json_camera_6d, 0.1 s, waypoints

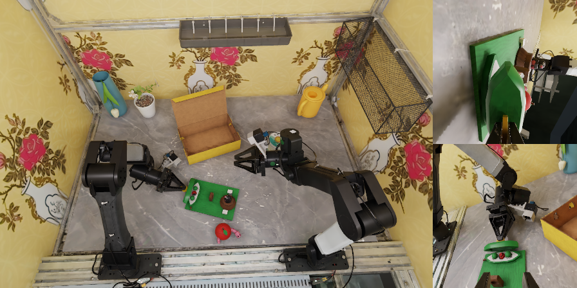R 74 56 850, -98 6 17, 11 -59 80, 27. L -130 165 942, 91 38 14, 31 -45 -84, 4. Camera 919, -2 -55 -84
{"right": {"position": [0.074, 0.056, 0.850], "rotation": [-0.150, -0.807, -0.571, 0.107, -0.588, 0.802], "gripper": 0.027}, "left": {"position": [-0.130, 0.165, 0.942], "rotation": [0.256, -0.809, 0.529, 0.313, -0.448, -0.837], "gripper": 0.004}}

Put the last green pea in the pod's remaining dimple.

{"right": {"position": [0.087, 0.050, 0.828], "rotation": [-0.038, -0.826, -0.563, -0.023, -0.562, 0.827], "gripper": 0.027}, "left": {"position": [-0.130, 0.164, 0.942], "rotation": [0.256, -0.810, 0.528, 0.318, -0.445, -0.837], "gripper": 0.000}}
